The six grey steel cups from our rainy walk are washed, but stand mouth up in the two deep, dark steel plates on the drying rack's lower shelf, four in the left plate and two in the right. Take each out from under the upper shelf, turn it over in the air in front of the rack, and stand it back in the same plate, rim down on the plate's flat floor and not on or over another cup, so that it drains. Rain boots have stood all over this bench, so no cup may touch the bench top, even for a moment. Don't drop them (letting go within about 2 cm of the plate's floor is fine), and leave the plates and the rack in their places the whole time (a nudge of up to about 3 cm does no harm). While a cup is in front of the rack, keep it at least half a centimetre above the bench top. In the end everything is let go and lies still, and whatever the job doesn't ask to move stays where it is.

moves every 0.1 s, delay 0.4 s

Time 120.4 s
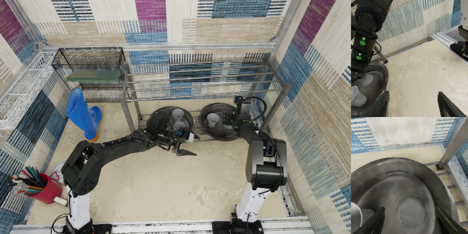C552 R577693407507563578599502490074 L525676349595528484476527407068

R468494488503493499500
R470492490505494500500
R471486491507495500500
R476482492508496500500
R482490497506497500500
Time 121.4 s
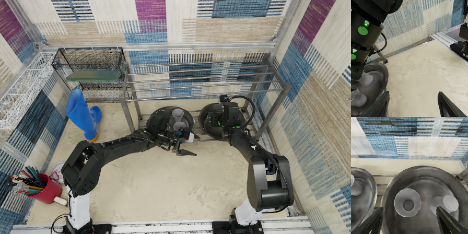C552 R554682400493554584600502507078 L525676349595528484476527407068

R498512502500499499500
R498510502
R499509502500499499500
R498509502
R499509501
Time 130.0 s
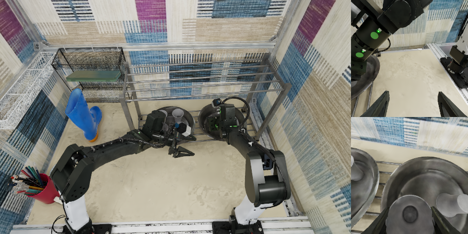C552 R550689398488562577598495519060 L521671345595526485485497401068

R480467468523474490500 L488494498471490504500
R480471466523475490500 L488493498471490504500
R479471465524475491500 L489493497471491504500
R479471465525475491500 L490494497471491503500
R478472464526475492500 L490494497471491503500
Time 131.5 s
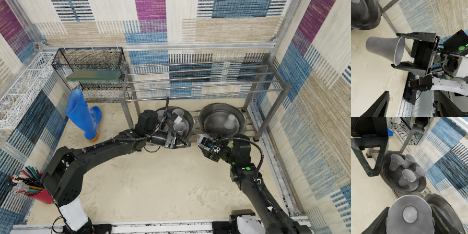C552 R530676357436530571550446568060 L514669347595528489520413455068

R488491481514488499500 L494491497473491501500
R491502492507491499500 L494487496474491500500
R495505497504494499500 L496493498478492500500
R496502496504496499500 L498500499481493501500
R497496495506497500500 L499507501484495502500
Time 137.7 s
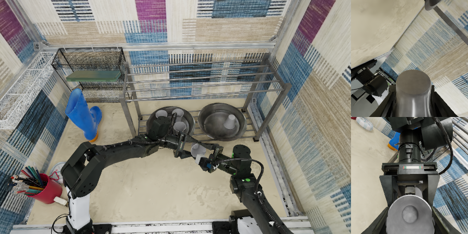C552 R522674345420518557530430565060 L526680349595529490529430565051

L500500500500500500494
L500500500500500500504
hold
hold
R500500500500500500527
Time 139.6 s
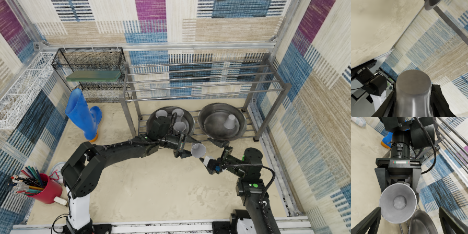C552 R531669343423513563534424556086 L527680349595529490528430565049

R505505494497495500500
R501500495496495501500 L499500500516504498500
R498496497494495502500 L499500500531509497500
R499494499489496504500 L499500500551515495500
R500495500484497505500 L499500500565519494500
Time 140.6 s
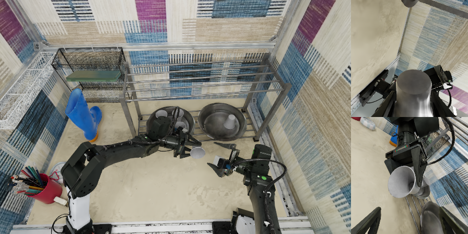C552 R538674342420522556532438572084 L527680348595529490531408524049

R498497495481499506488 L499500500584524492500
R498497495482499505491 L499500500584524492500
R499497496484499505500 L500500500584524492500
R499498496488499503500 L500500500577522492500
R499500495492499502500 L499500500570520493500
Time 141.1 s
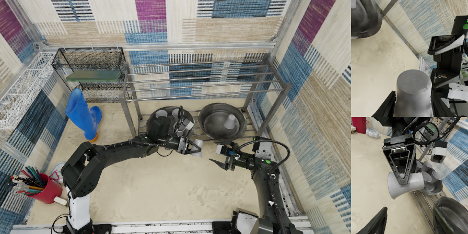C552 R539674344418530548535462585065 L526680348595529491516428432050

R499499495496499501500 L499500500549514495500
R499499496 L500500500530509497500
R499498498 L500500500516504498500
R499498498 L499500500508502499500
R500498499 L499500500505501499500
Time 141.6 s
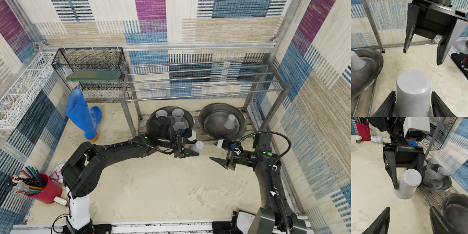C552 R539674344416534543537476590058 L526680348595529492489509401050

L500499500503501499500
L500500500
hold
hold
hold
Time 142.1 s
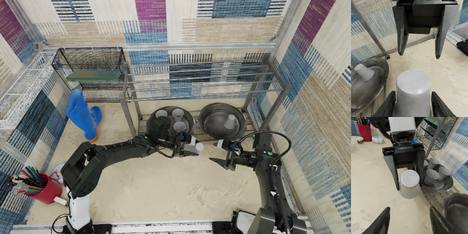C552 R539674343416534542536477590058 L526681348596528492484527405050

hold
L499501499
L499502499
R496494499503500500500 L499502499
R492488498506500499500
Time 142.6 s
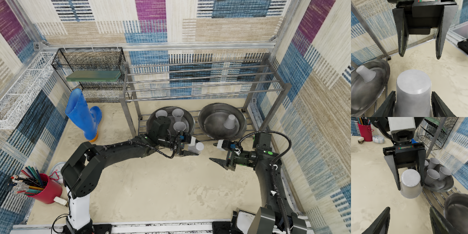C552 R539674343416534542536478591058 L526680349596528492484529406050

R487488500505500499500
R482492502
R481500505
R482504508497502501500
R483501509499503501500
R483497509501504501500
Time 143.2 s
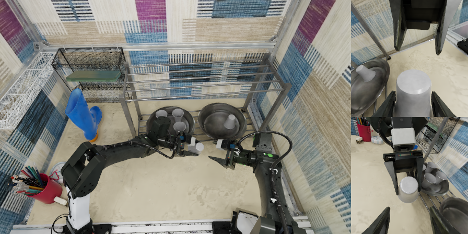C552 R537670343416532544536472589058 L526680348596528492484529406050

R486500511499504500500
R490505512498504500500
R494510512496504500500
R496513510495503500500
R495513508495503500500
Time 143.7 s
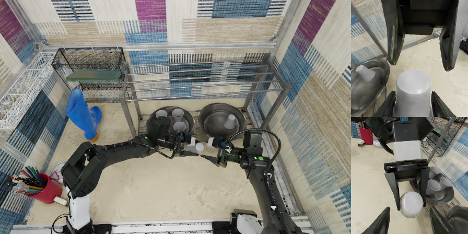C552 R529669344415532541534473590058 L526681348596528492484529406050

R496511506496502500500
R494508504
R493506504
R492505503
R494505503
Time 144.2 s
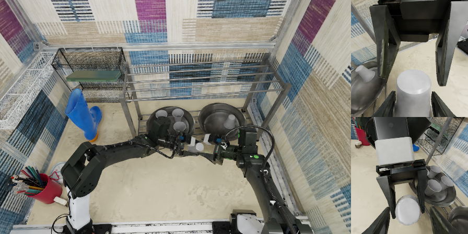C552 R526671348415533542535477591058 L526680348596528492483529406050

R497506503
R499506502
R499506501
R499506501
R499506501
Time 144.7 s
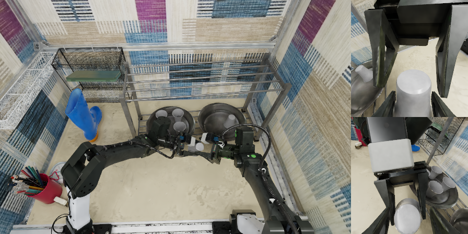C552 R524671348415533541535478591058 L526680348596528492483529406050

R499505500
R499503500
hold
hold
hold
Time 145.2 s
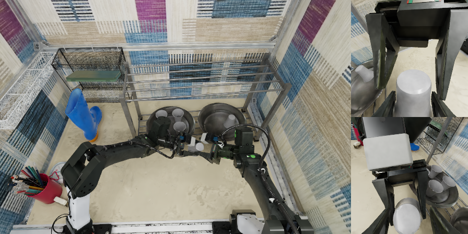C552 R524672349416534542536478591058 L526680348596528492483529406050

R500500500500500500494
R500500499500500500494
R500500499500500500488
R500500499500500500488
R500499500500500500488
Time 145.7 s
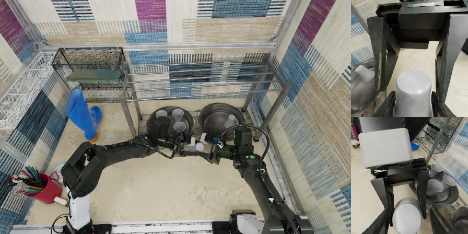C552 R524672349416534542537478590058 L526680348596528492483529406050

R500499500501500500488
R501498501501500500488
R501498501501500500488
R501498501501500500494
R500498501501500500494
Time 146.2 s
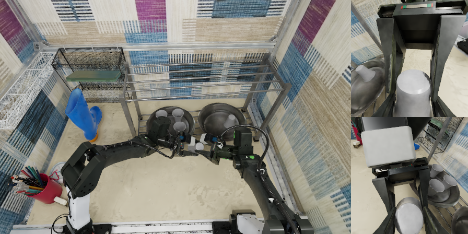C552 R524673349416534542537479591040 L526680348596528492484529406050

R500498501501500500494
R500498501501500500504
R500498501
R500498501
R500498501
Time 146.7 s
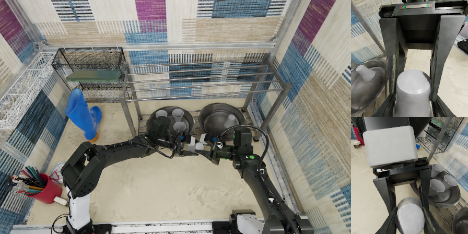C552 R524673348416534542536479591036 L526680349596528492484529406050

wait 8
L500500499500500500519
L500500499500500500519
L500500500500500500513
hold
L499500502
L499500502
L491487502502499499500
L483474501504499497500
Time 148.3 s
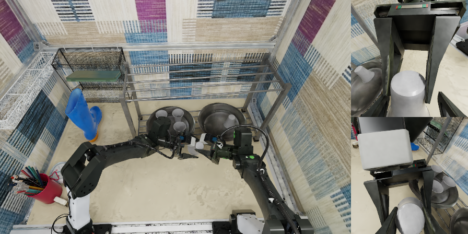C552 R524672349416534542536477590036 L526680348596528491483529406068

L482469500505499496500
L474466501505500496500
L468469503505500497500
R506502505499504499500 L467476502504500498500
R512504511497507499500 L470477500503500498500
R517506522495513498500 L483496500500501500500
R519508530494517498500 L494514501497501503500
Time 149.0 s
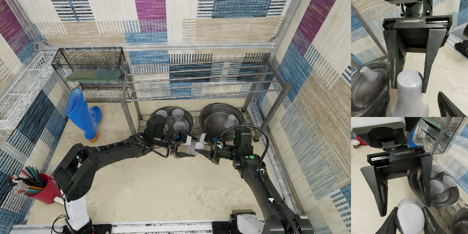C552 R524673349416534542536478591036 L521675348596526492484531406068

R514509526494514498500 L498520501496501503500
R516509531494517498500 L499518502496501503500
R519507537493521498500 L499513502497500502500
R522507545493525498500 L498506502
R523508548492526498500 L498503502
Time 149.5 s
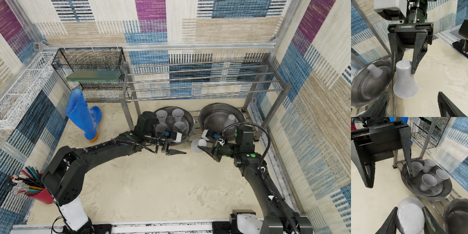C552 R528674354421537549545481587036 L514673349596526492484532407068

R523509548492527499500 L498503502
R522508547493527499500 L499502503
R520508546493527500500 L499502503
R520508546493528500500 L499502502
R521508547493528501500 L500502502
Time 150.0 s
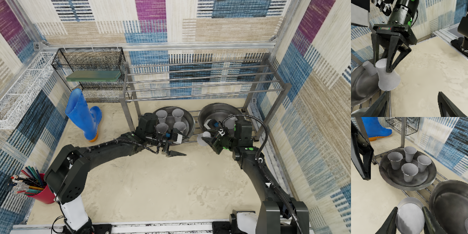C552 R535677367437546563566487574036 L514676348596528491483529406068

R522509546494528501500 L500501501
R522511545494528502500
R522512544494528502500
R520514541495527502500
R519515538495526502500
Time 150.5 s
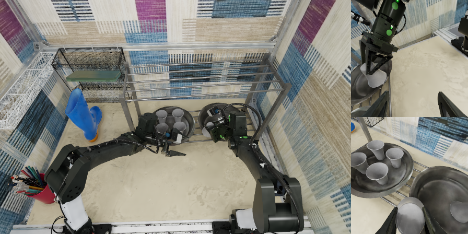C552 R542681383460555573585494552036 L513677349596528491483529406068

R518517533495524502500
R516517530496522502500
R512514520497516502500
R509517515498513502500
R507518513498511501500
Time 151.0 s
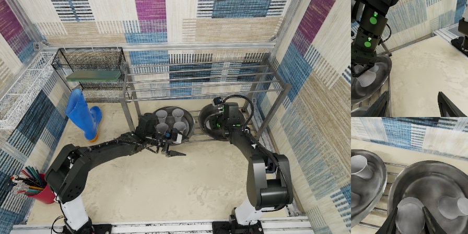C552 R549686398482561577597499524036 L513677349596528491483529406068

R506518514498510501500
R504514513499508501500
R503512510501506500500
R502511508501504500500
R501512508502503500500
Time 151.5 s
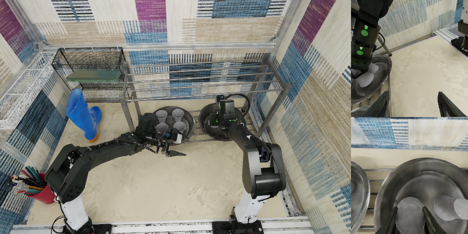C552 R554691404494565576600502506036 L513677349596528491483529406068

R500514507501503500500
R500515507501503500500
R500515506
R499513505
R499510504
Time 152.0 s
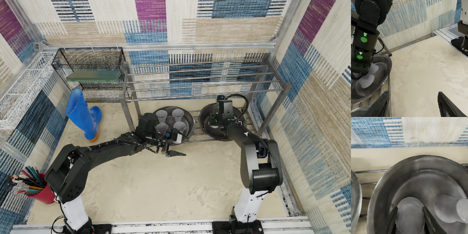C552 R555694406497566575600502501036 L513677349596528491483529406068

R499509503
R499509503
R499509502
R500508500
R501506498
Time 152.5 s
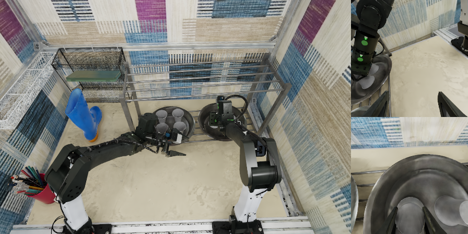C552 R555696407498566575600503500036 L513677349596528491483529406068

R501503499
hold
hold
hold
R500503499 L496489501502496499500
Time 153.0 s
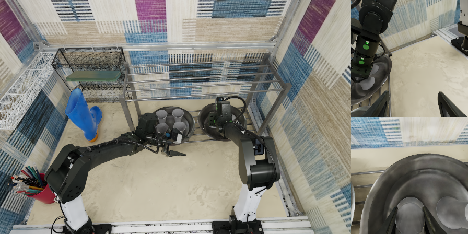C552 R555698408499565576600502499036 L513677349596528491483529406068

R500506500 L492478503503492498500
R500506500 L487480509502485499500
R500505500 L482484514500479500500
R500503499500500500539 L480492520498474501500
R500500500500500500539 L479499525496471502500
R500485499502500500523 L481500525495472502500
R500471498504500500500 L482497523496474501500
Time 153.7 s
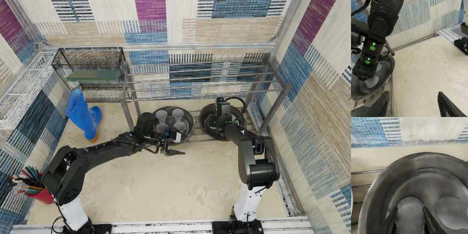C552 R555699408500565576600502499036 L512675350596528495487529405068

R500457497505500500500 L482494522497476500500
R499449493506500502500 L480495522497474500506
R498445490507500503500 L478497524496472500506
R493452481509501509500 L476498525495469500506
R488461472509501514500 L476497525495468499500
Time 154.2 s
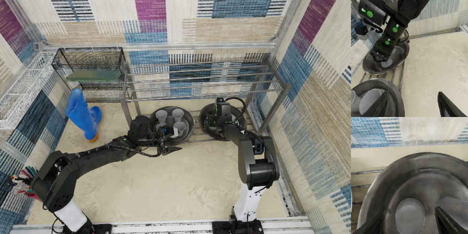C552 R555699408500565576600502499074 L506676357592534522515523404068

R480472463509500520500 L475493524496468498505
R473476463510500523500 L474489523496468496500
R476478476509499519500 L481488515498476496500
R475476481510499519500 L483502514496478498500
R475475481510499520500 L485519514493479501500
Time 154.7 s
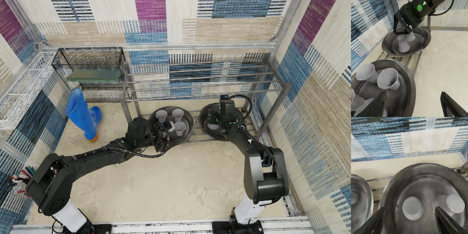C552 R555685403499558581600507496074 L500679364581539543540517410076

R477479480509498519500 L487524513493481502500
R473476477509497522494 L485528515491478502500
R471474475510497525494 L482525518491475502500
R467474470509496527492 L479516520492472500500
R466473468508495529495 L479509522494470499500
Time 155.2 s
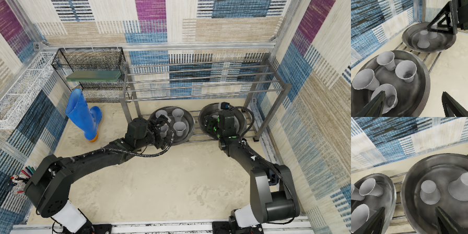C552 R546682390487550586595531497074 L494680372566542563565510425079

R467472470508495530494 L480506520495471498500
R468474470507495530500 L482507518495473498500
R468476470505494530500 L483509515496476498500
R469475471504493530500 L485509513496478499500
R470474471503493531500 L488507508498484499500
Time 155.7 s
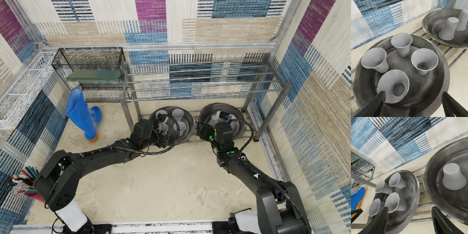C552 R535679379472537589582557502064 L488688379546551572583504444079

R471474470503492531500 L492503504500489500500
R471476470501491530500 L495500501501493500500
R472476470501491530500 L497500500501495501500
R473472470501491530500 L498500500501496501500
R475470470501490530500 L498499500501496501500
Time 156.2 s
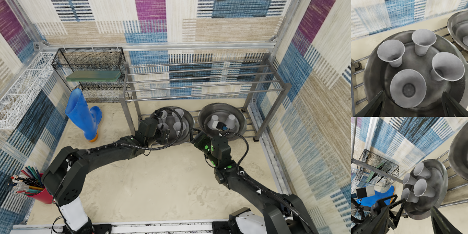C552 R522675368456523587558581508061 L484691384530555578593500464079

R478480476498492525500
R482491483495494520500
R484502489494496514500
R491504495495498509500
R493499494497498509500
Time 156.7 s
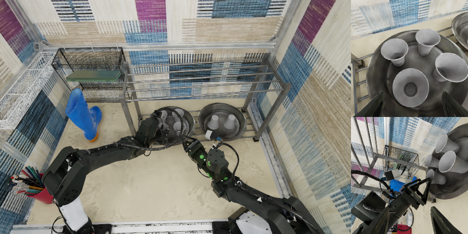C552 R510671356440507580526596511061 L483691384527555579595500468079

R494491492499498510500
R492490490500497510500
R493492491499497508500
R495494493499498507500
R495494493499498507500
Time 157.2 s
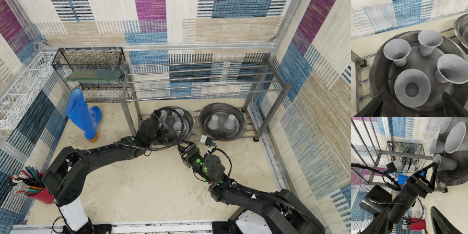C552 R504673352435504576512599505061 L483691384525555580595501470079

R495495493499497506500
R495495493499497506500
R496495495500498505500
R497497496500498503500
R499498498
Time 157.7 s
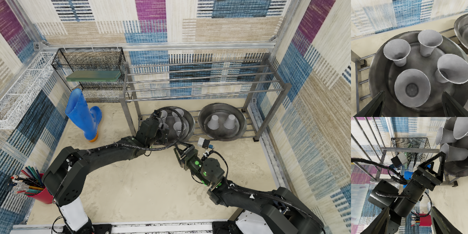C552 R501671348432498573500600503061 L483691384525555580595501470079

R500498498
R500498498
R500498498
R500498498
R500498499
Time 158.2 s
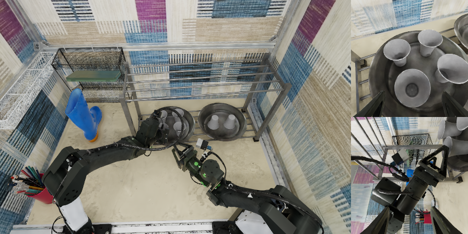C552 R499670347431496572496600501061 L483691384525555580595501470079

R500498499
R500498499
R500498499
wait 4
L499478498501501498500
L497455497503501496500
L495438496503501496500
L492425495503500496500
L493456499498500500500
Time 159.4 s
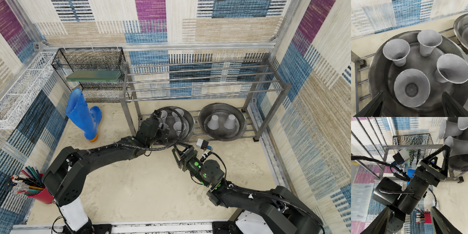C552 R499670347431495572495600502061 L483691384525555580595500469079

L494498501491501505500
L494531500487501508500
L497550504487500508500
L501550506490499506500
L502530506495499503500
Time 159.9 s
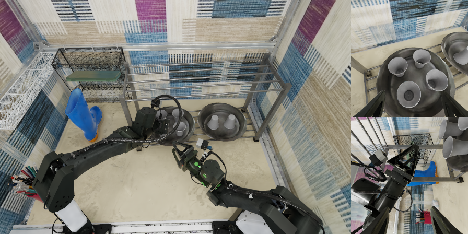C552 R499670347431495572495600502061 L484671385529551581594497467079

L501521508
L500513509501498498500
L500512509501498498500
L499516509
L497516508
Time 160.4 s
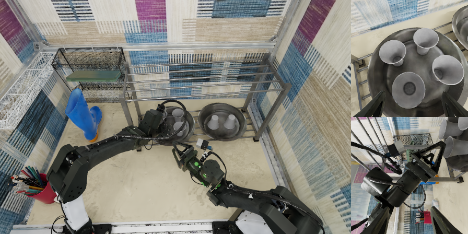C552 R499670347431495572495600502061 L485688385525565572594502466079

L496514508501498498500
L495513507501498498500
L494511505
L494513504
L494513504
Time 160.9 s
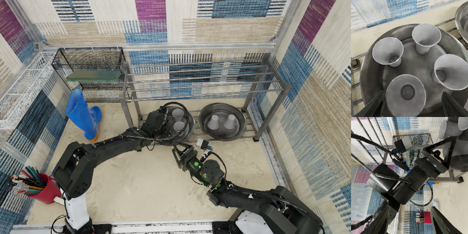C552 R499670347431495572495600502061 L487693387525565572594502466079

L494515505
L494515505
L494514503
L494514500
L493511500
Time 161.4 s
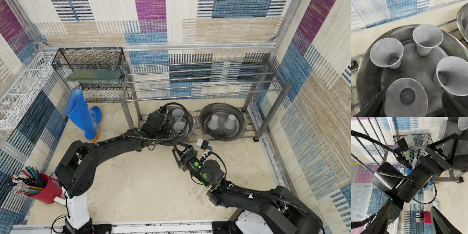C552 R499670347431495572495600502061 L487695389525564573594501466079

L494508500
L494507501
L494507500
L494506501
L496503501
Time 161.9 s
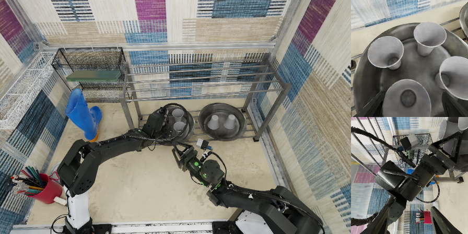C552 R499670347431495572495600502061 L487697390525564573594501467079

L498501501
hold
hold
hold
hold
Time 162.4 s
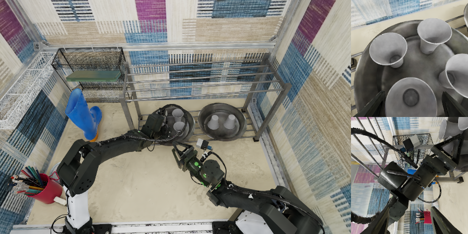C552 R499670347431495572495600502061 L486699390524564573595501468080

L500500500499499500494
L500500500499499500494
L500500500499499500488
L500500500499500500488
L500499500500500501488
L500499500500500501488
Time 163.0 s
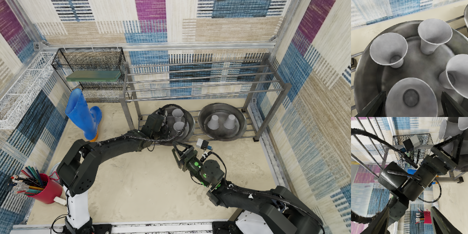C552 R499670347431495572495600502061 L486699390524564573595500468076

L500499500500500500488
L500499500500500500494
L500499500500500500494
L500499500500500501494
L500499500500500500504
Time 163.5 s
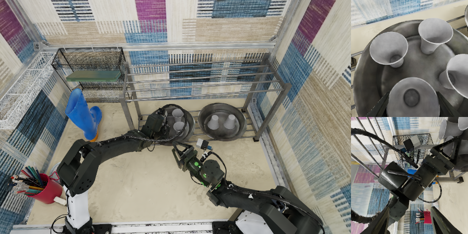C552 R499670347431495572495600502061 L485699390524564573595500468060

hold
hold
hold
L500476500503500498500
L500453499505500497500
